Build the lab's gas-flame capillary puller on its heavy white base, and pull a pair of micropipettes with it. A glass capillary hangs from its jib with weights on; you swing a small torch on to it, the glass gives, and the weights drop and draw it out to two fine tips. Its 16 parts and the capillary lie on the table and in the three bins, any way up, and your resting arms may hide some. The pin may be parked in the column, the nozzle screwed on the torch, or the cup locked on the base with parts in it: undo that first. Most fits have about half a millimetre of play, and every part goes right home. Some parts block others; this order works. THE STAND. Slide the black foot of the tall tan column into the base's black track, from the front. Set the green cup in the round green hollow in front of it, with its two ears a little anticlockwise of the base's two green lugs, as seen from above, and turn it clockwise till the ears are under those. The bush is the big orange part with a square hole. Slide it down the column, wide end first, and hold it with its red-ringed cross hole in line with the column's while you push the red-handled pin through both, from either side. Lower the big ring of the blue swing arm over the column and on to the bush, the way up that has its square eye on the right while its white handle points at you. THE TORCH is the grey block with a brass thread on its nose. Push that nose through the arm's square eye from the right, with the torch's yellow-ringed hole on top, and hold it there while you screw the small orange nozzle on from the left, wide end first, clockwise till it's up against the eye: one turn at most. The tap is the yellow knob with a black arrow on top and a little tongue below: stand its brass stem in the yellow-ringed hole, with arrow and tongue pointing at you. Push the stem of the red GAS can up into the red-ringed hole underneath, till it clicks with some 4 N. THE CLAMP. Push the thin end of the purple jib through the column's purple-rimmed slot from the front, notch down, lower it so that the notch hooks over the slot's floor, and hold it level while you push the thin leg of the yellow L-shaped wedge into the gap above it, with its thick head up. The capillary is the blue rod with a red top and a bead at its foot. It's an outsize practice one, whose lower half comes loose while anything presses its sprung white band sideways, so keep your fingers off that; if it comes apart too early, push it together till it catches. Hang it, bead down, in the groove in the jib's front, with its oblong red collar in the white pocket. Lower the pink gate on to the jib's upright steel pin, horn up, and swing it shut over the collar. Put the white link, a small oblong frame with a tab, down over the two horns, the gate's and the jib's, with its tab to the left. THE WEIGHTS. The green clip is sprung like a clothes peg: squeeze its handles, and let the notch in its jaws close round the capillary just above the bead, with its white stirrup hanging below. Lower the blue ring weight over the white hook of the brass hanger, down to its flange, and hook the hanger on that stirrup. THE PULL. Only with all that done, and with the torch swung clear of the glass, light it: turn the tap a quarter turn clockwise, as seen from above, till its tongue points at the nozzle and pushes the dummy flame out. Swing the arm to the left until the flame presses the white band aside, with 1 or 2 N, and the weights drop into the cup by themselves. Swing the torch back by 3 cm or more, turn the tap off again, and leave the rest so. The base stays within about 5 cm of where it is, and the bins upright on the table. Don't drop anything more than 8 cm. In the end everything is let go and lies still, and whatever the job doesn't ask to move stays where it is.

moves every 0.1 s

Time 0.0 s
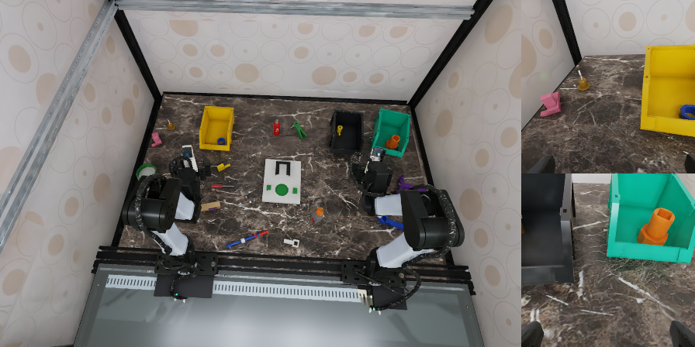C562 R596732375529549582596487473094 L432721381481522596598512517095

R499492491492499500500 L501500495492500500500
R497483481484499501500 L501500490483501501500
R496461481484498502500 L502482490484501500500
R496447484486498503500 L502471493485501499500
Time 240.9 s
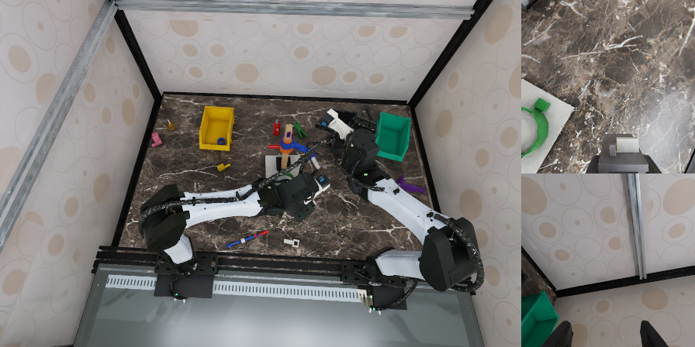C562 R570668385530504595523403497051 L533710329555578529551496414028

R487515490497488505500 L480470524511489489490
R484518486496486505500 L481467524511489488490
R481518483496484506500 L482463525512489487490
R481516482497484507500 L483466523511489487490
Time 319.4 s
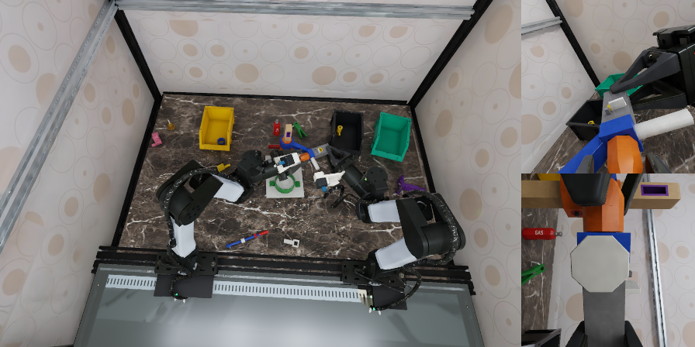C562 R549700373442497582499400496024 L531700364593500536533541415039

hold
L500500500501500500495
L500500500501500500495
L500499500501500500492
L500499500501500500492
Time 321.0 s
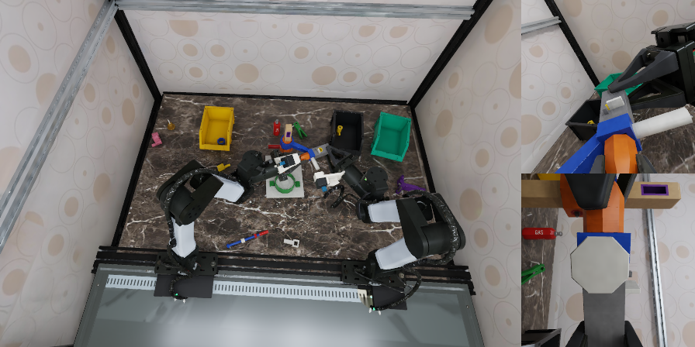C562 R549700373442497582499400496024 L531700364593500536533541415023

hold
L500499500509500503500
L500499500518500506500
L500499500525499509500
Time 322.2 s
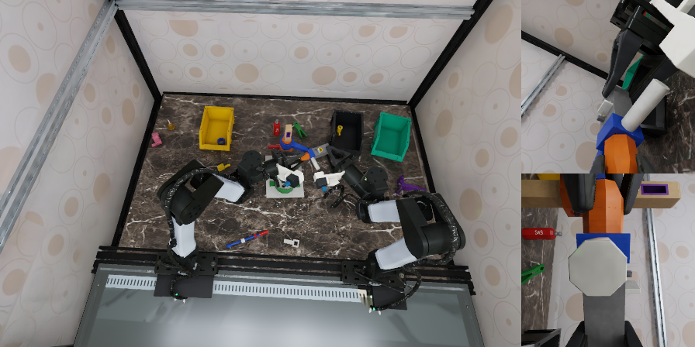C562 R549700373442497582499400496024 L531701365593499536517589458023

L499499500532499513500
L500499500532499513500
L500500500500500500500
L500500500500500500500
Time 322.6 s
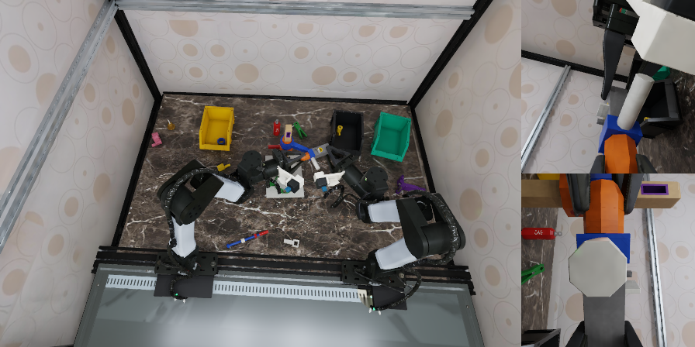C562 R549700373442497582499400496024 L531701365593499536511596474023

hold
hold
hold
R500500500500500500525 L500500500500500500514
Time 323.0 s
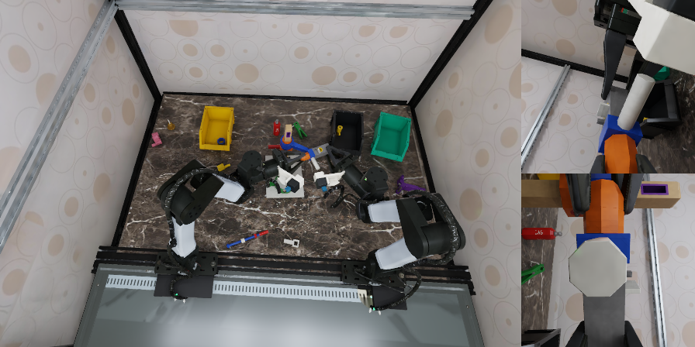C562 R549700373442497582499400496025 L531701365593499536511596474025

R500500500500500500525 L500500500500500500514
R500500500500500500522 L500501500500500500510
hold
L500503500
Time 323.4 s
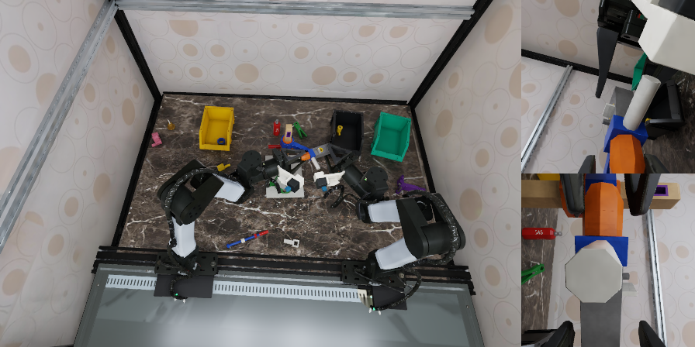C562 R549700373442497582499400496048 L531700365593498536512596474037

L500503500
L500503500
L500503500
L488502495
L476500490500501500500
R508505489496499501500 L470501486
R516511477493499501500 L469496486501501499500
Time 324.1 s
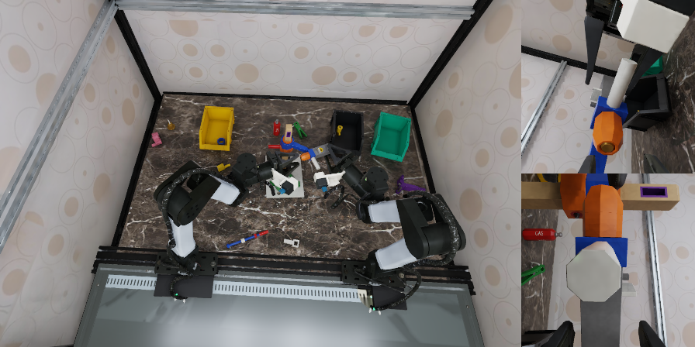C562 R550700371442498581499400497048 L525704364593501537510595472037

R523517466490498501500 L473490486502501498500
R516516472490498502500 L482490487
R510515483487499503500 L488492490
R507516491483500505500 L494493493
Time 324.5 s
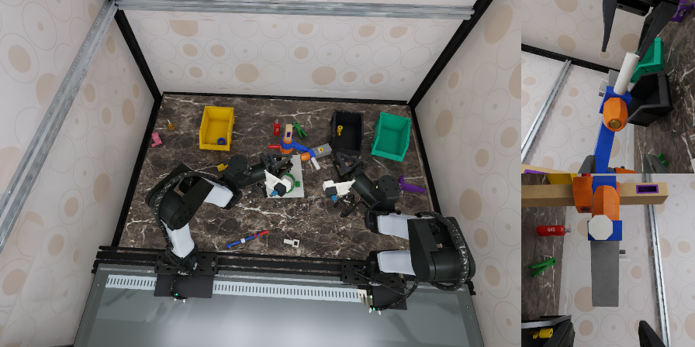C562 R556700364442501582501400502048 L521702362593500537511596473037

R510517493480502506500 L495496493
R513517495478504506500 L495496494
R516513496476504508500 L495496494
R518507497475505509500 L496496495
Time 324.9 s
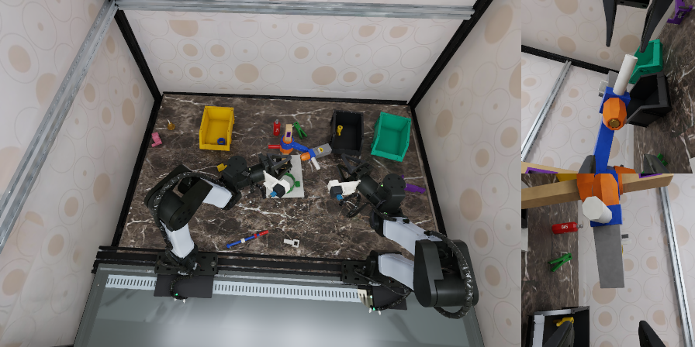C562 R561701363445510583506402516048 L520702361593500536511596473037

R520502498474506510500 L498496497
R519502497473505511500 L499498499
R517504505471506511500
R516505514470506511500
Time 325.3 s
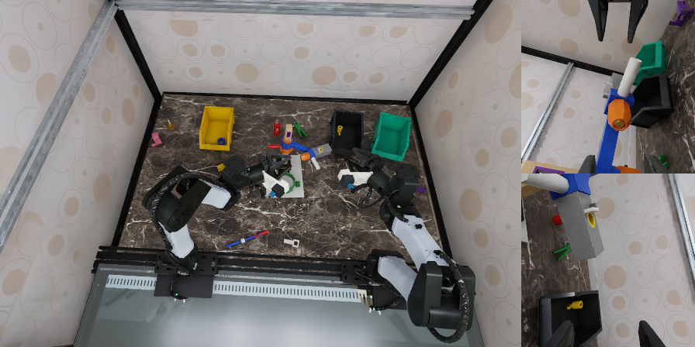C562 R567695365450520584516407532048 L519701361593499536512596474037

R511507525470506511500
R509510532470506511500
R505514522476504508500
R506515524476506507500
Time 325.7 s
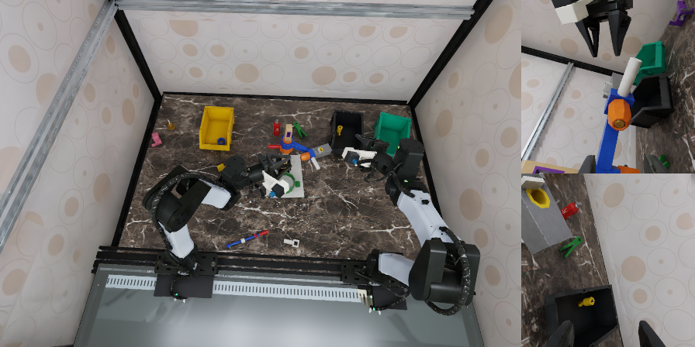C562 R570694375451535580525418551048 L519701361593499536512596474037

R507514527476507507500
R509514537473508507500
R510517538472509507500
R509523534471510507500
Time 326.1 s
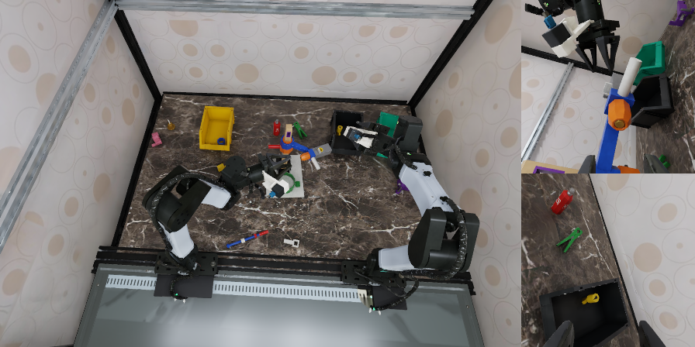C562 R573694389454547575533431564048 L519701361593499536512596474037

R508528531470510507500
R508533528469510506500
R507535526469510506500
R506539522469510505500
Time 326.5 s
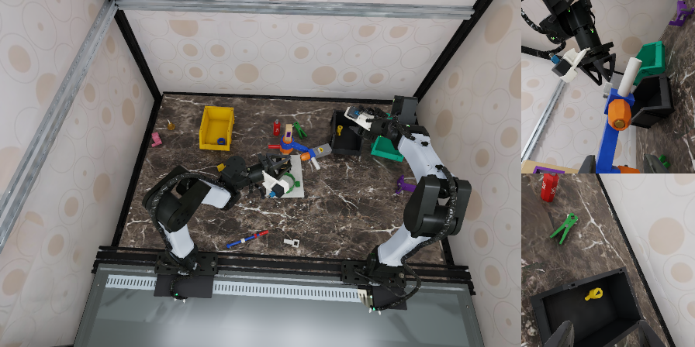C562 R576699402457562566543450575048 L519701361593499536512596474037

R505541519468510505500
R504544515468510504500
R503547512468510504500
R502549505469509503500
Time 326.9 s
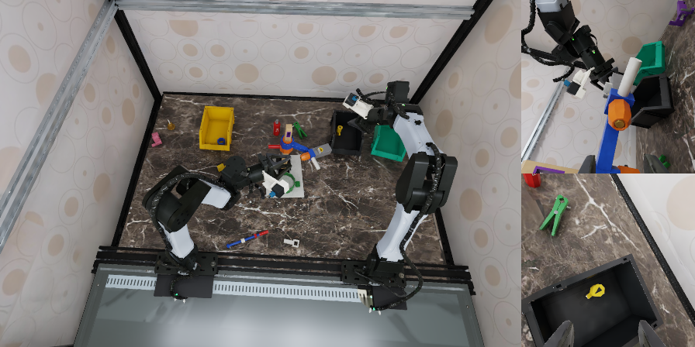C562 R579708412460574554552470580048 L519701361593499536512596474037

R501547500471509503500
R500542495474507502500
R499534494479506501500
R498528495483504501500
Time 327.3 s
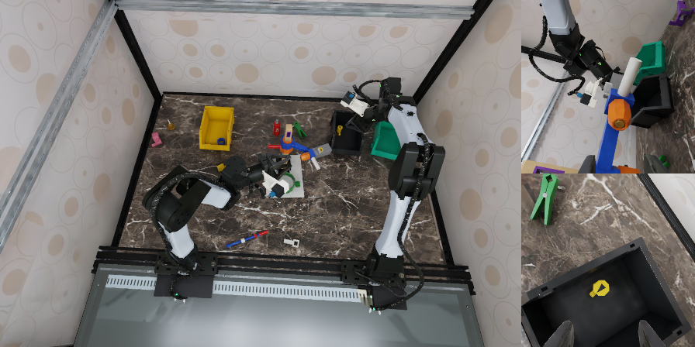C562 R580717416462582542557485581048 L519701361593499536512596474037

R498524495486503501500
R497522495488502501500
R497521494489502501500
R497521494490502500500
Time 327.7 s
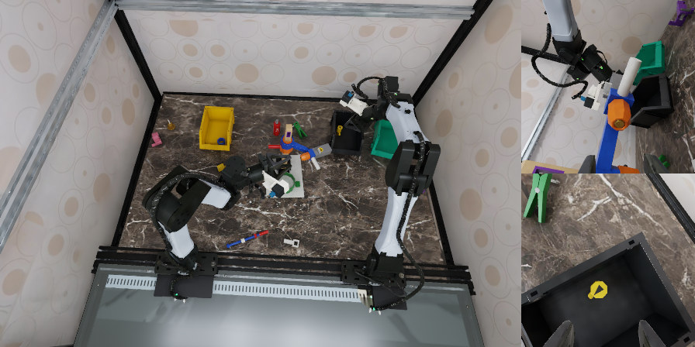C562 R580720417462584539559489580048 L519701361593499536511596474037

R497520495490502500500
R497520496490501500500
R497519495491501501500
R497517492491501501500
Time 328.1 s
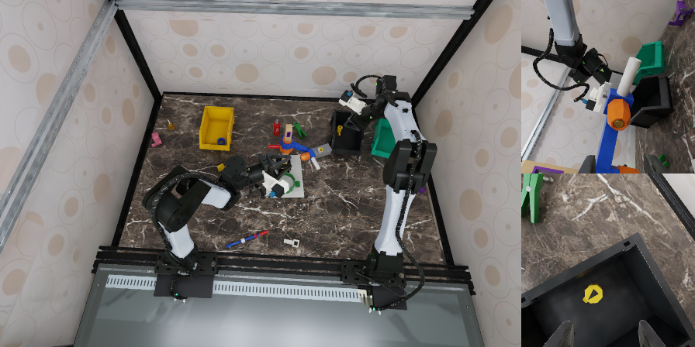C562 R580722419463585538560491580048 L519701361593499536511596473037

R497516489492501501500
R497514490493501501500
R497514491493500500500
R497514491493500500500
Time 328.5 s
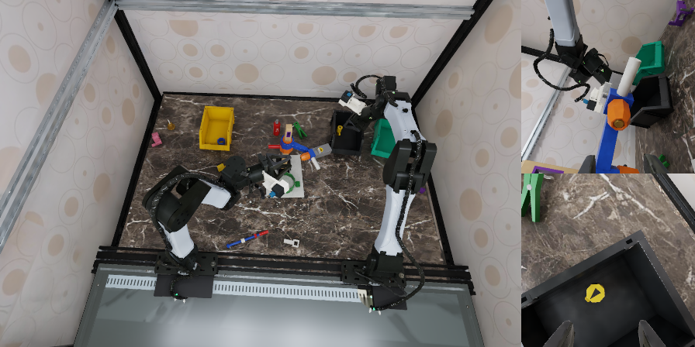C562 R580723418462585536560493580048 L519701361593499536511596473037

R497513491494500500500
R498510494495500500500
R499505496
R500503498
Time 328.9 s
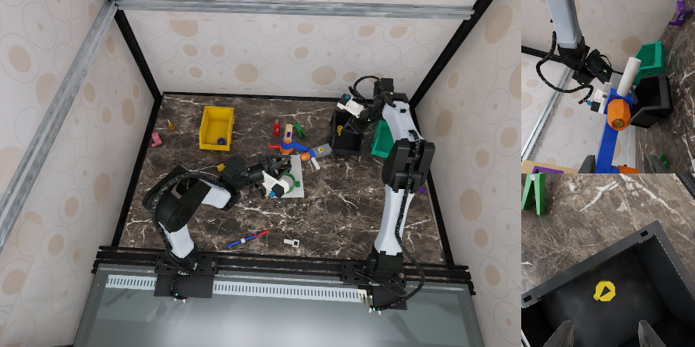C562 R579726417462587532560497580048 L519701361593499536511596473037

hold
R500498501
R500496502
R500496502
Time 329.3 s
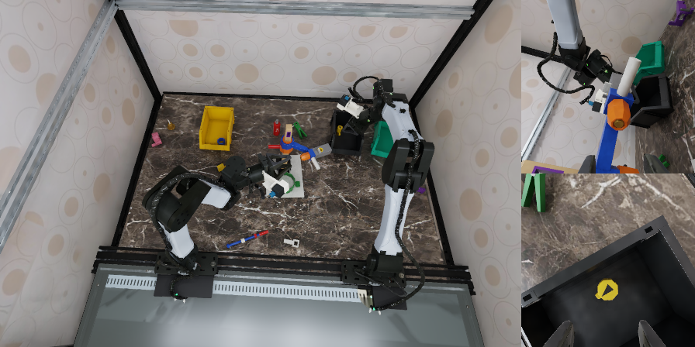C562 R579726416462587531560498580048 L519701361593499536511596473037

R500497502
R500498501
hold
hold
R497506504500500501485
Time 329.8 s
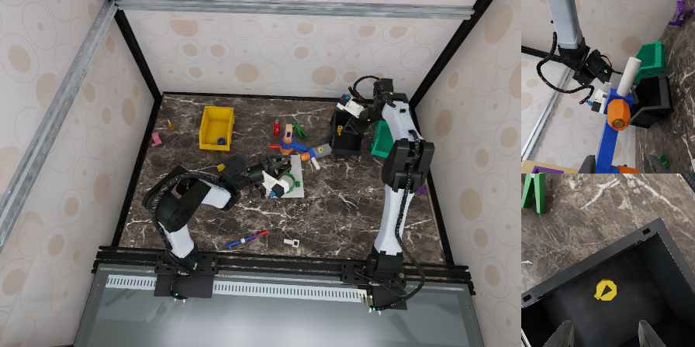C562 R579726416462587531560497580045 L519701361593499536511596473037

R494513507500499501485
R493516509499499501492
R492519509
R493516507
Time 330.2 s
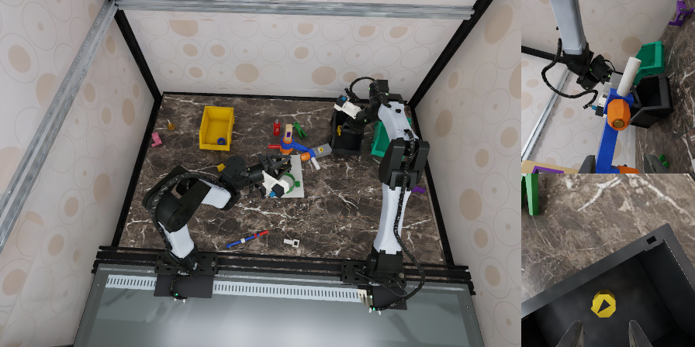C562 R578731418462588530559499580034 L519701361593499536511596473037

R494512506
R496508507
R497506506
R498507505
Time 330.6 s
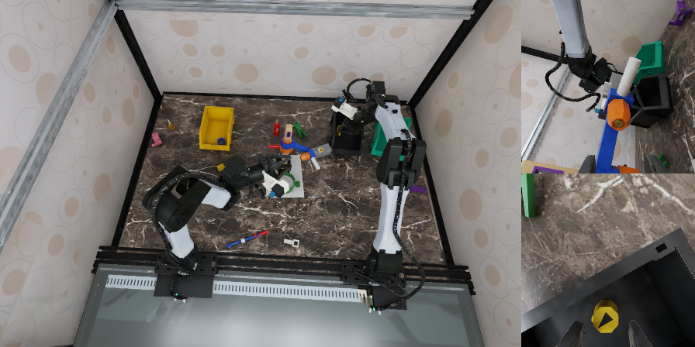C562 R576733419462587529559499580034 L519701361593499536511596473037

R497508504
R496511503
R497512502
R498512500
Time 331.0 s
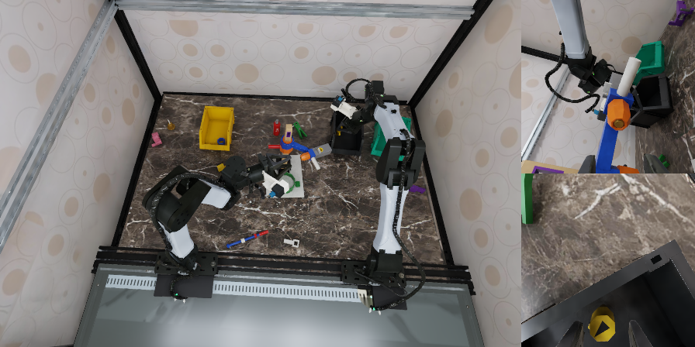C562 R575732421461587531559497580034 L519701361593499536511596473037

R499512498
R500512498
R500511498
R500511498
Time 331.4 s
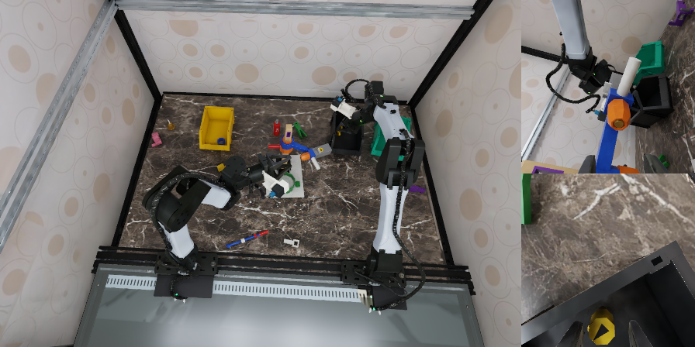C562 R575733421461587531559497580034 L519701361593499536511596473037

R500510497
R500507498
R500502500
hold
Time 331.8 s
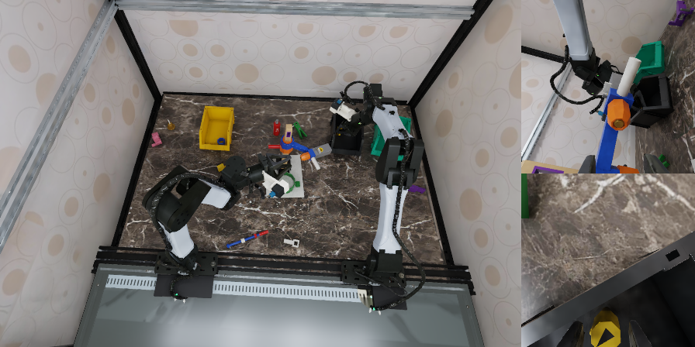C562 R575736420461587530560499580034 L519701361593499536511596473037

hold
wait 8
R500499500500500500466
R500499500500500500466
R500500499499500500483
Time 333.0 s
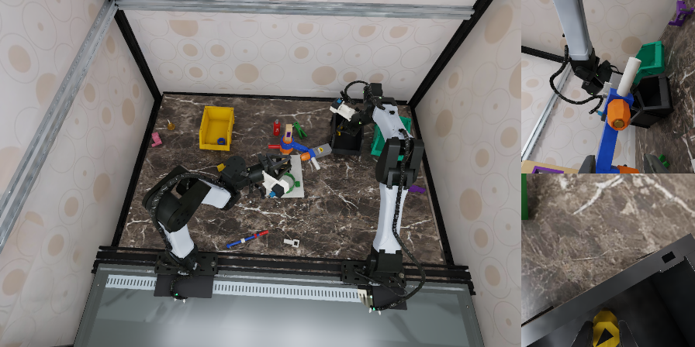C562 R575736421461587530560498580018 L519701361593499536511596473037

R500500499499500500483
R500500499499500500483
hold
hold
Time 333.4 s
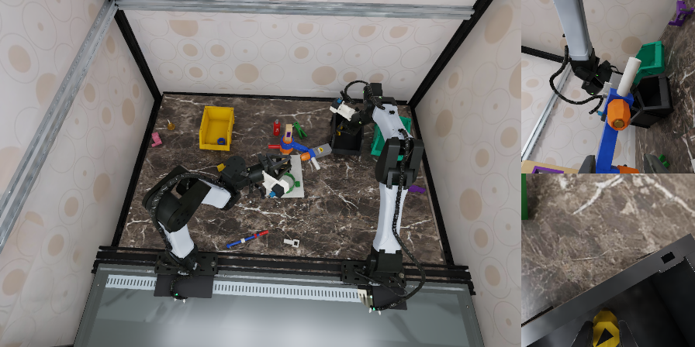C562 R575736421461587530560499580018 L519701361593499536511596473037

hold
hold
hold
hold
R499486495498500501490 L499503500497496502500
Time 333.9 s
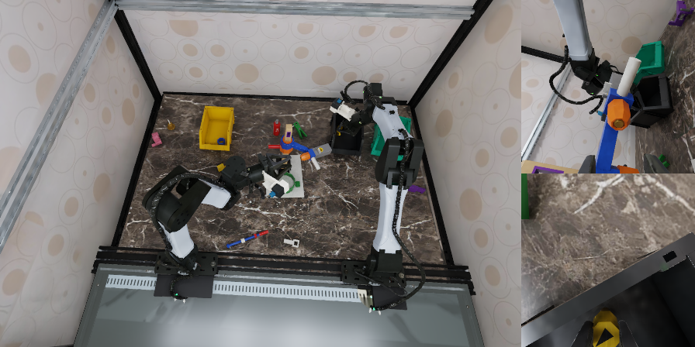C562 R575735420461587529560499580018 L519701361593499536511596473037

R498472489495500502490 L497505501495492504500
R497463486494499502490 L496507501493490505500
R498459483495499505490 L496509503492488505500
R499462478494499509490 L496514504490487506500
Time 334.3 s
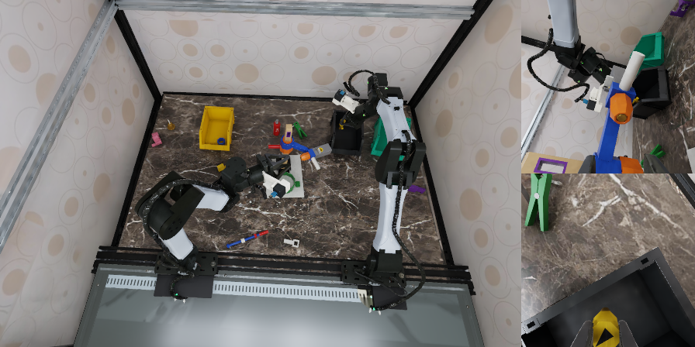C562 R575724419461587528559501580018 L518701361590503543511595471037

R499464476494499511490 L495516505489486506500
R498456475497499511490 L495513501489484507500
R500448475501499511490 L494509498488482507500
R499448475502499510490 L493507497489483506500
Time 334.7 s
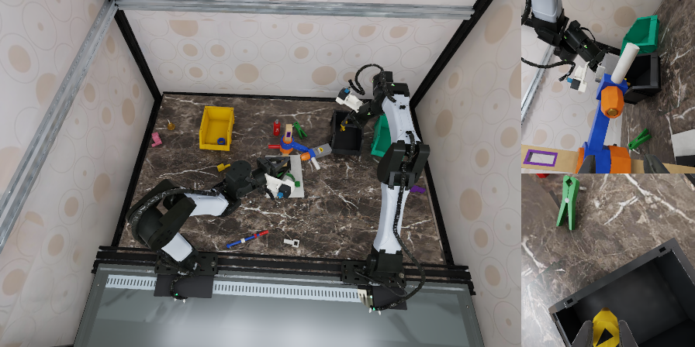C562 R575717414454586523559510580018 L518701359584512553510593464037

R493443471505498506490 L491507498489482506500
R487444469506497503490 L490510499488481507500
R485451468506496500490 L491509498489482507500
R484452469506496500490 L492504498490481507500
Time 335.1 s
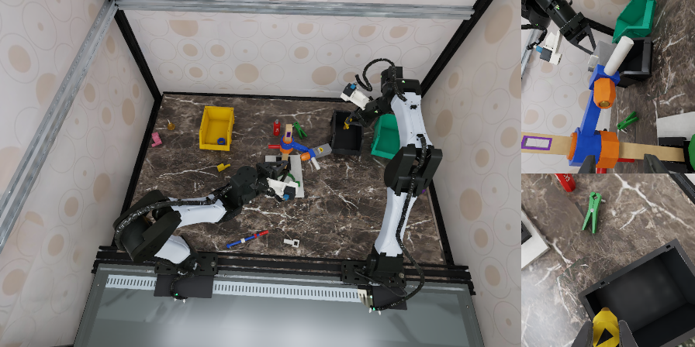C562 R573704406453584526559508581018 L516703356574523563509590457037

R483456467505496499490 L492500500491481506500
R485459466504496498490 L493495500492481505500
R488460464503497497490 L493492500492481504500
R488459464503497497490 L492492500493480504500
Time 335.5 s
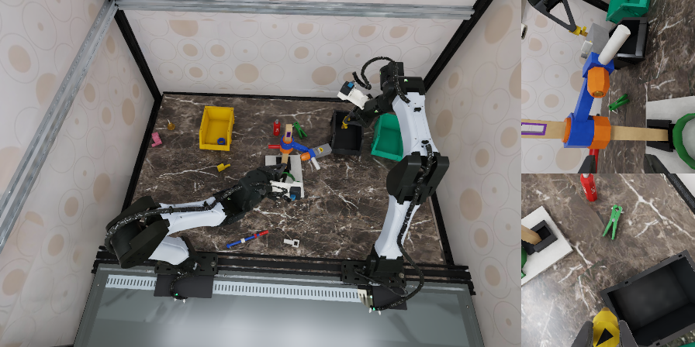C562 R568693398453584527555504583018 L515702354563532571511587451037

R489461463503497497490 L492491499494481504500
R489461463503498497490 L496489501496480506500
R489462462503498497490 L501487503499480508500
R489464464503498497490 L505486505501481508500
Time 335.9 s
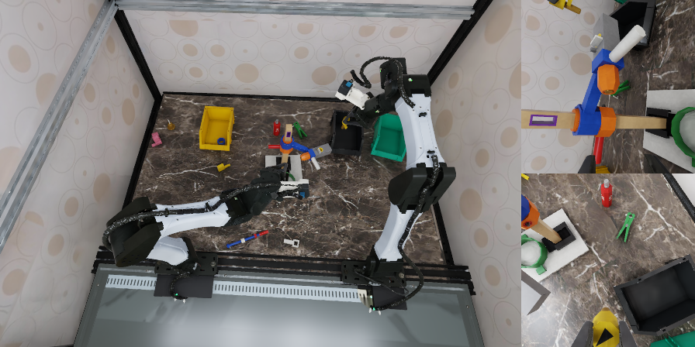C562 R563682389455585528552500585018 L516698352551537578514586451037

R483469464502497498490 L508492507502481511500
R477473464501496498490 L509496507502481514500
R477477468501496499490 L509495507503483513500
R473482469501495500490 L511493506504484512500
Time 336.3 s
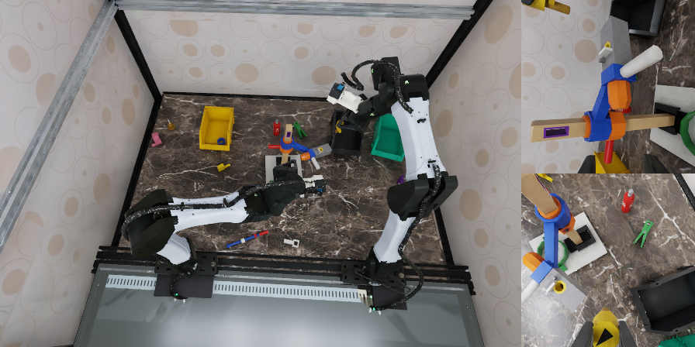C562 R555676380455586525547499588018 L522695353536540585511588454037

R471487471501495501490 L510493505504484512500
R471490473501495501490 L512494504503485512500
R477498479502496501490 L514493503503488509500
R485502487503498501490 L513493503503490507500
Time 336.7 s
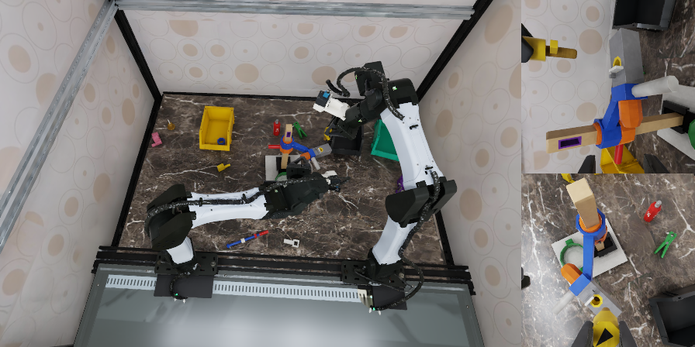C562 R545676373453586520541501591018 L528692354524540588509590457037

R492504493504499501490 L513494502503492505500
R494499498506499501490 L510496502502494504500
R497498499506500502490 L504499501502495504500
R499498499506500502490 L500501500502496504500
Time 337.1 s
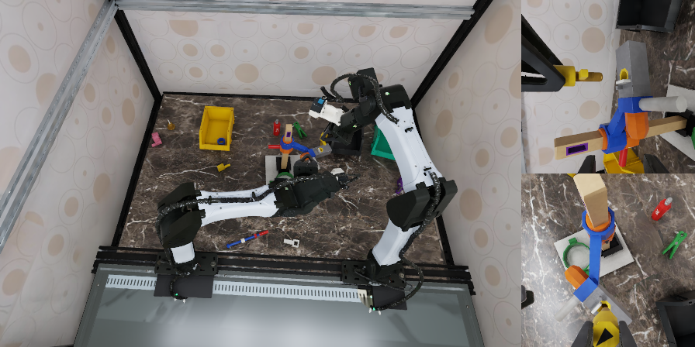C562 R543680371454587518540502592018 L531690355521540589509590458037

R500499498505500502490 L499502500502496503500
R500497499505500501490 L501501500502497503500
R500497498505500501490 L502501500502497502500
R501497497504500501490 L502501500502497502500
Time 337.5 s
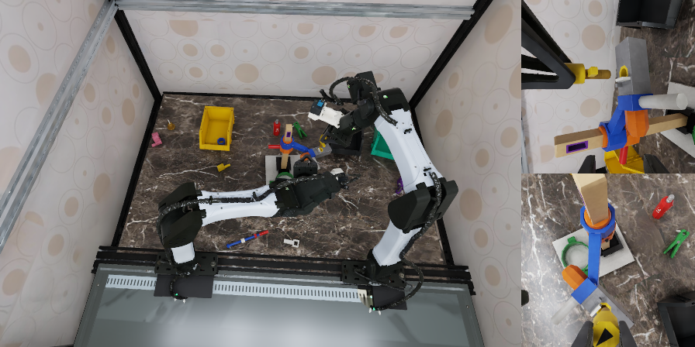C562 R543683371454587518540502592018 L531691355519539590508591458037

R501499495503500501490 L501501500502498502500
R501497495503500501490
R501495496504500501490
R501492497504500502490
